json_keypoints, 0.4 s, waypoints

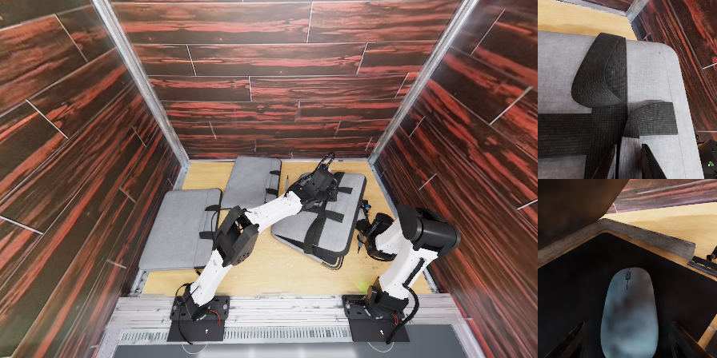R 369 -305 29, 85 41 -33, 36 -91 -21, 75. L 382 -210 178, 44 -71 -55, -41 -70 58, 20. Camera -46 59 801, 63 0 -78, -1 -100 -1
{"right": {"points": [266.6, -354.1, 68.4, 351.9, -261.8, 38.9, 385.7, -348.5, 19.1]}, "left": {"points": [329.9, -124.8, 243.6, 374.3, -224.3, 189.5, 390.7, -196.4, 166.3]}}

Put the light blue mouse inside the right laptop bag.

{"right": {"points": [167.7, -389.6, 105.5, 252.5, -296.4, 76.6, 286.9, -384.0, 55.8]}, "left": {"points": [329.9, -124.9, 243.3, 378.3, -217.5, 183.4, 386.5, -203.5, 171.7]}}
